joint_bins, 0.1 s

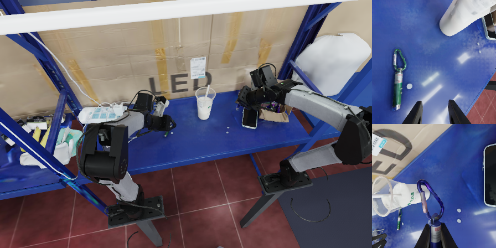R joints 19 70 57 -35 0 53, 321 -190 175, 60 23 -77, -37 -77 -52, 12. L joints -17 87 50 -20 33 -2, 313 121 96, 28 -65 -71, -50 -73 47, 33. Camera -248 159 815, 61 -12 -79, -19 -98 -1

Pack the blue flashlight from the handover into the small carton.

121 134 137 118 132 120 0 125 129 130 126 116 133 102
